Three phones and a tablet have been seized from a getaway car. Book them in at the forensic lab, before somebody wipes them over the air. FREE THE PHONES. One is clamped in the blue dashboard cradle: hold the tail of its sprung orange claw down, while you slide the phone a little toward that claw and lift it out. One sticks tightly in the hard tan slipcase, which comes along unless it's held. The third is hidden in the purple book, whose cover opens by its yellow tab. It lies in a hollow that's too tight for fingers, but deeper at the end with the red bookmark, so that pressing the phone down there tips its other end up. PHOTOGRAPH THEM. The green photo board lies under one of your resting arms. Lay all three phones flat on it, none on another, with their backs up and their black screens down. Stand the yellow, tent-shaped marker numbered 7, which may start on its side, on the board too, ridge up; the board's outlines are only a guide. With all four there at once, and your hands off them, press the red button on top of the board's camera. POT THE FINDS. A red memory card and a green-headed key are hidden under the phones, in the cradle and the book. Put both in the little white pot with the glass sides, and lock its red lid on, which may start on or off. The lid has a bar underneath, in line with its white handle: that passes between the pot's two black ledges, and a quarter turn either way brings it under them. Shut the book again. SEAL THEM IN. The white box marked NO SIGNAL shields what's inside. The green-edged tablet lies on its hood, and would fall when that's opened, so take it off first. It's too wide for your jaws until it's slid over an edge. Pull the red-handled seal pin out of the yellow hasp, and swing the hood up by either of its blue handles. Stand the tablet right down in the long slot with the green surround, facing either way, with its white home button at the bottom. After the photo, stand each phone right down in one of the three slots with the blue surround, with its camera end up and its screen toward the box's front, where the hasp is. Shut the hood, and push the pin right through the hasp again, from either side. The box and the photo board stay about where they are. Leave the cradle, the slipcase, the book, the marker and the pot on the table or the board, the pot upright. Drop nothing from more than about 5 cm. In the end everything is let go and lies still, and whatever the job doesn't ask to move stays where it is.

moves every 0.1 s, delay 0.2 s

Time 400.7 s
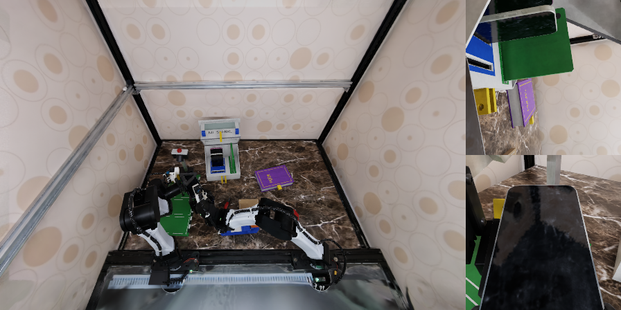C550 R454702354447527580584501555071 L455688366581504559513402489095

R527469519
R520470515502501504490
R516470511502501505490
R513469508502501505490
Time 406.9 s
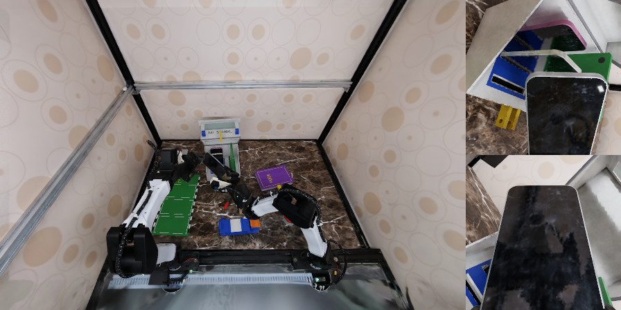C550 R485684374449499586554422531071 L460671375546559566554422532095

R499500499 L502493505
R499501499 L502496502
hold
R500502500
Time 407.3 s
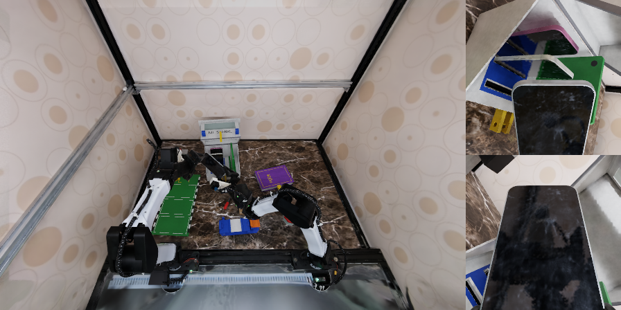C550 R485684373447498585553422531071 L460669376546557568553421531095

R500502500
hold
hold
hold
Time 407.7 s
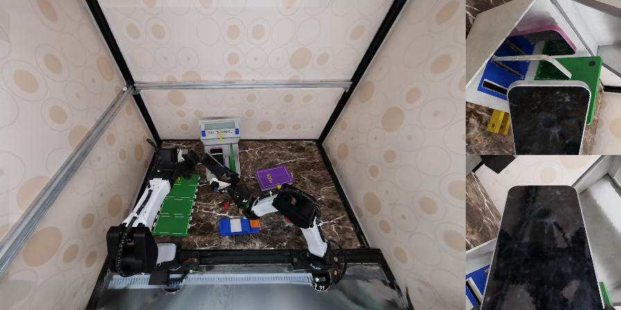C550 R485684373447498585553422531071 L460669376546557568553421530095

L500499503501499501500
L501499507502499501500
L504502514503498501500
L506506521504498501500
L508511524503497501500
L508513523502497501500
L505510519502497501500
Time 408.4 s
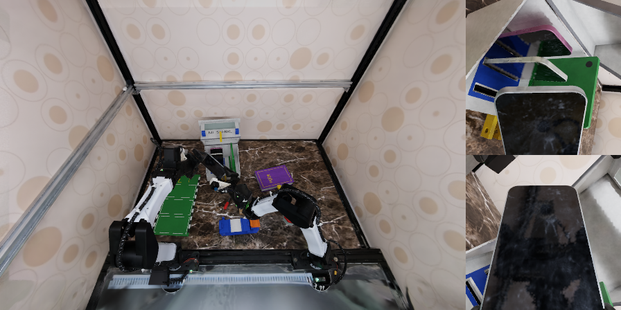C550 R485684373447498585553422531071 L463670380547556568553420528095

L503509516501497501500
L502507513501497501500
L502507512501497501500
L501505510
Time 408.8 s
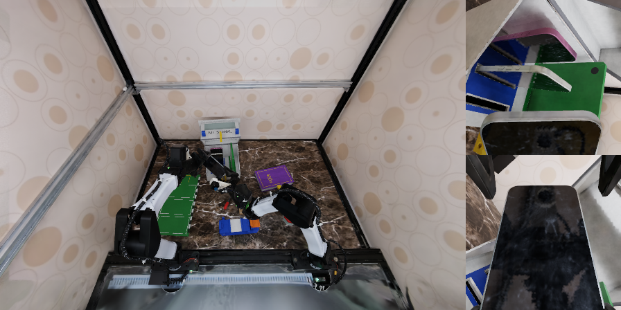C550 R485684373447498585553422531071 L466674384548556568553420529095

L500505509501498501500
L500505508
L500507508499498502500
L500506506
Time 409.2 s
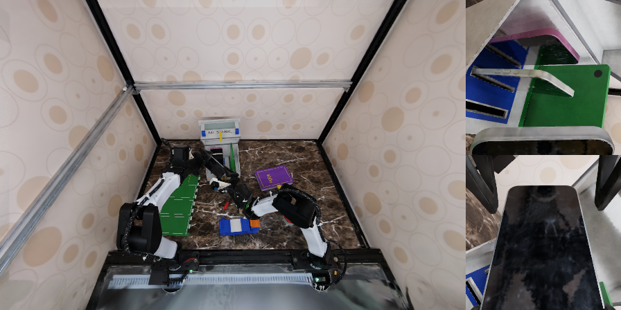C550 R485684373447498585553422531071 L468676386548556568552420529095

L498504505
L496502503
L496501503
L496502502
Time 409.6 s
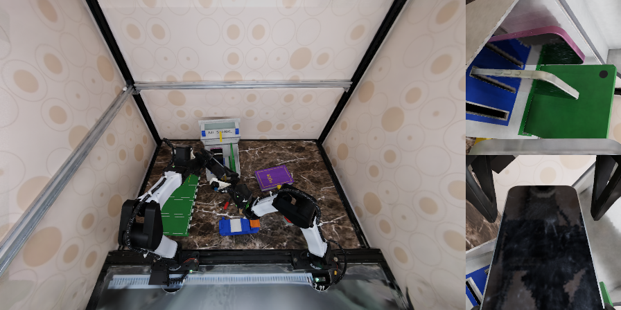C550 R485684373447498585553422531071 L469678387548556567553420529095

L496501503
L496502502500498501491
L497502502500499501491
L498502501499499501482
L498502501499499501482
L499501501500500500482
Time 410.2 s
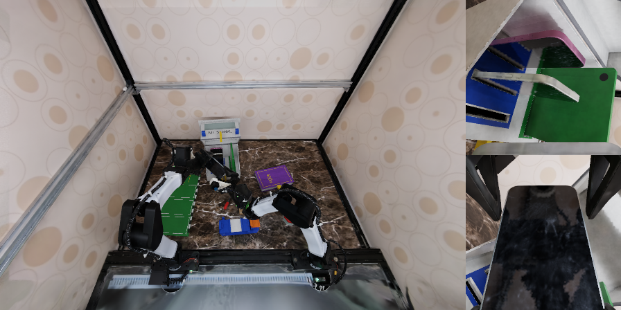C550 R485684373447498585553422531071 L469678388547557568553421530083

L499500500500500500482
L499500500500500500491
L499500500500500500491
L499500500500500500491
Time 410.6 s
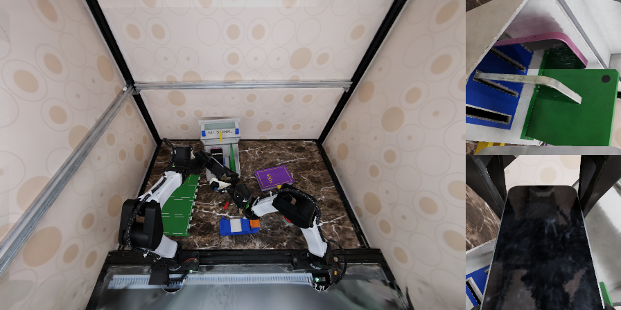C550 R485684373447498585553422532071 L469679388546557568553421530071

hold
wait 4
R500500500500500500524
R500500500500500500524
R501499499500500500517
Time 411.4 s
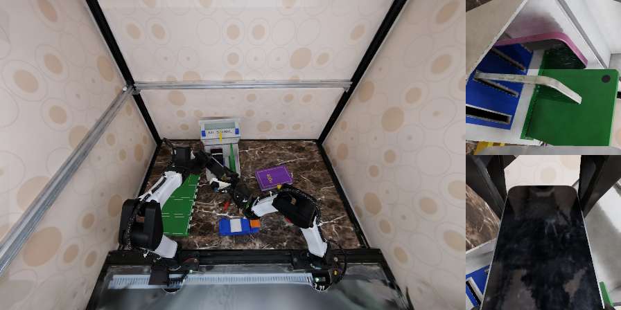C550 R485684373447498585553422531074 L469679388546557568553421530071

R502501498500501500500 L501497500
R506501492 L501496500
R511501486500502500500 L500496500
R516503477499501499500 L499496501
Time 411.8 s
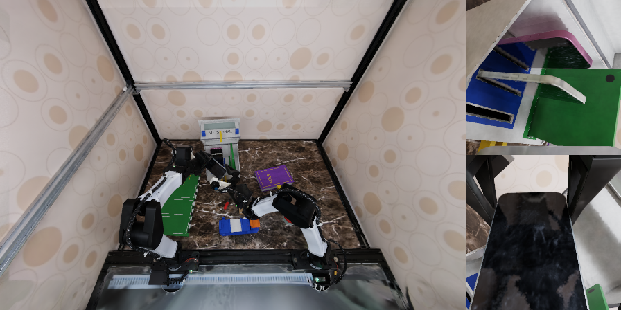C550 R485683373447495585555422530094 L469680388546558567553421531071

R516497469499499500500 L499496501
R513494466498494500500 L498495503503499502490
R511495468497489500500 L497495504505498504490
R510501480495487500500 L496494505507497507490
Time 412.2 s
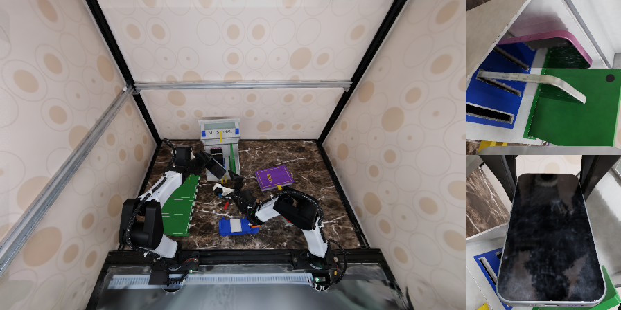C550 R490688366446499584552421532094 L468680388546558567554421531071

R507507488494485499500 L495493505509497508490
R505509494493485498500 L496492504510497509490
R508511498493485497500 L497492502511497509490
R511517503491482496500 L498492500513496514490
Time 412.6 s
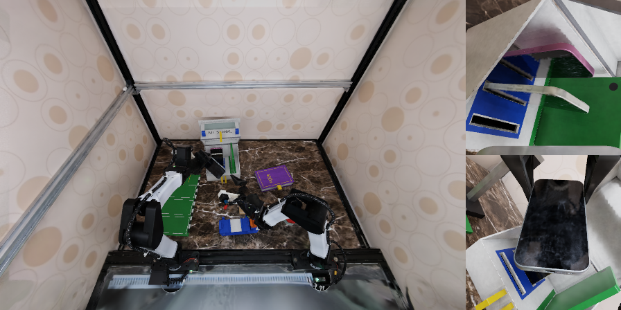C550 R493688360437503578548422541094 L467679389541558571558424529071

R514524506490478494500 L498493498516496518490
R517531512489476493500 L500491497517495520490
R516535512489474492500 L499489498518495521490
R512537512490475491500 L499485499519494521490
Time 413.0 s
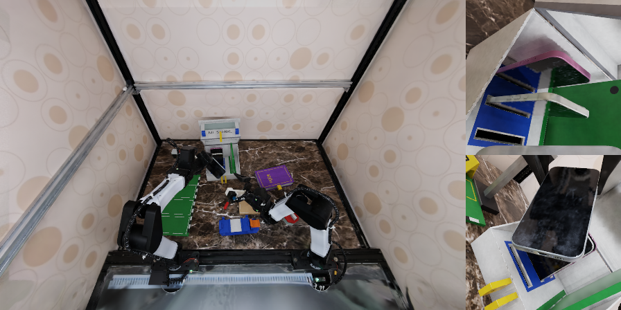C550 R499692364427508568540424551094 L468679389532556576567430523071

R508541514490477490500 L499483500520494521490
R501532507492482492500 L497485501516494516490
R501525507494487494500 L498484501516494516490
R502521508495491495500 L499483501517494517490
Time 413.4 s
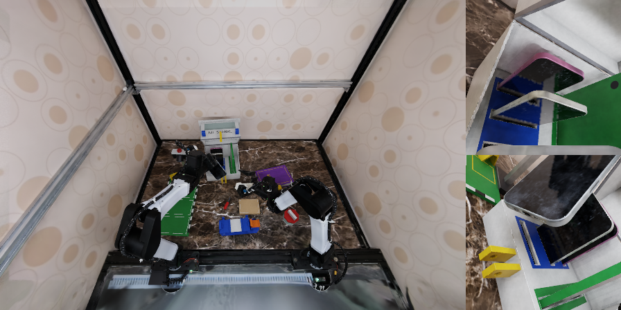C550 R506699373418515554527426561094 L470678388521550584580442514071

R502517510496495495500 L503483500518494519490
R504514510497499496500 L504482500519494519490
R503513504497500496500 L503481503520493519490
R501513501496499496500 L502483505520492520490
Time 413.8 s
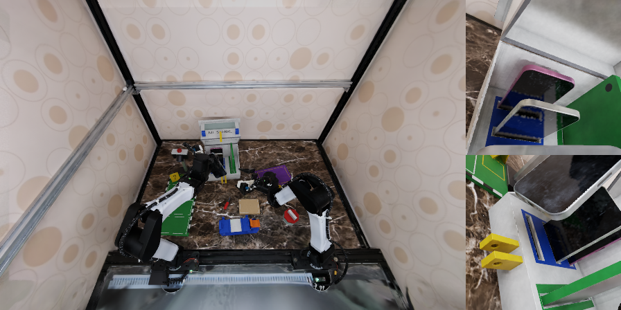C550 R506701377414517549521426564094 L473675388513542590589455508071

R500513501496499497500 L502487508519491520490
R500513501496499497500 L502491508519490520490
R500512501496499497500 L500495510518490519490
R500511501496499497500 L499497511518490519490
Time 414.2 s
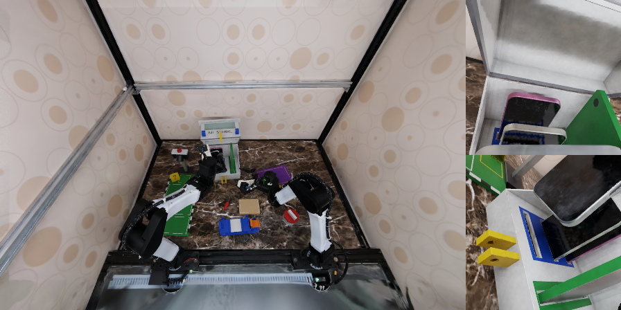C550 R507702377414517549521425563094 L477670390504527596596472504071

R501510501497500497500 L497504511515491517490
R501509500497500498500 L497508509512492514490
R501507500 L497507505509494510490
R501503500 L497506501506495506490
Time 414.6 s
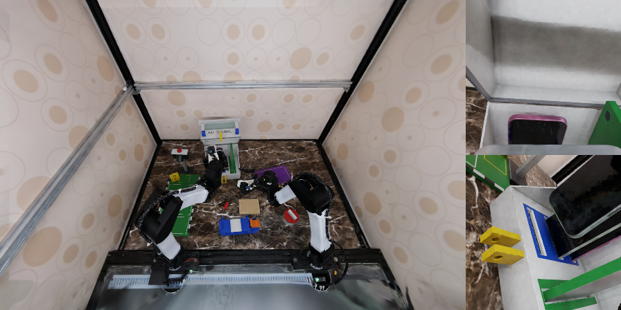C550 R507703377415520548520426565094 L479673395495514599599491507071

L497506498504497503490
R500498500 L497508497503497502490
R499497500 L498512497
R499497500 L498515497500498502490
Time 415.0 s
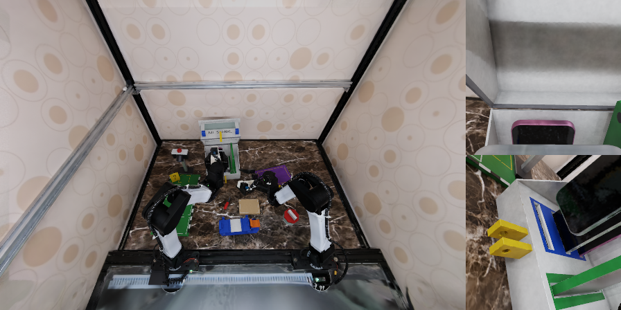C550 R507705377415522548519428566094 L479674397491509599600497509071

R499497500 L498516496499499501490
R500498500 L498515495498499501490
R500498500 L497514495
R500498500 L498513495
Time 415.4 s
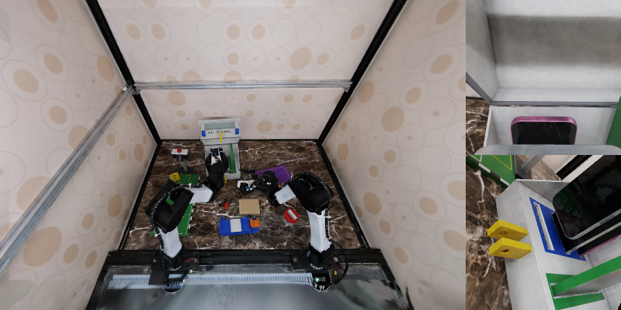C550 R507705377415522548519428566094 L479677397491509599600499510071

R500498500 L498513495
R500498500 L498511495
R500498500 L498510495
L498509495
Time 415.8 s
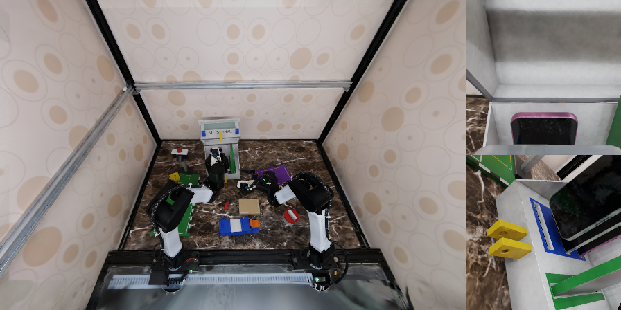C550 R507705377415522548519428566094 L479678397490510599600500510071

L498509495
L498508496
L498504498
hold
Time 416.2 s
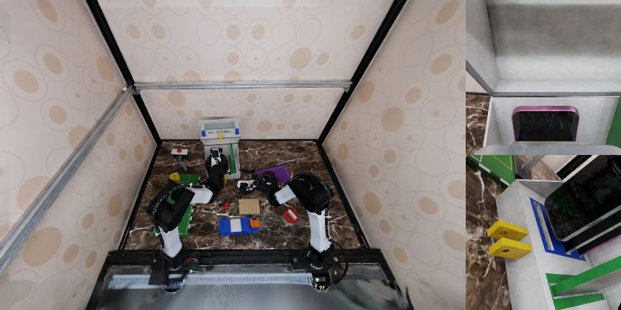C550 R507705377415522548519428566094 L478680396490511599600500510071

L499498499
hold
hold
hold
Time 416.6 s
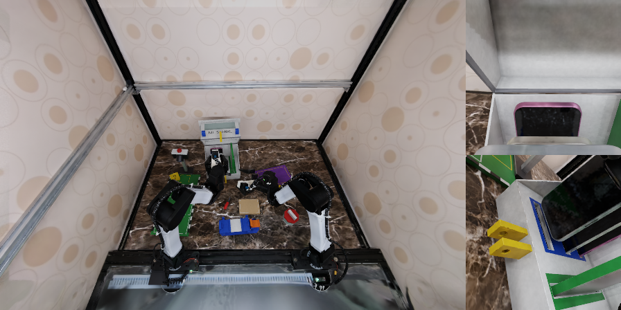C550 R507705377415522548519428566094 L478680396490510599599500510071

hold
L500499500500500500507
hold
L499499500
L499500500501499500500
L499501499
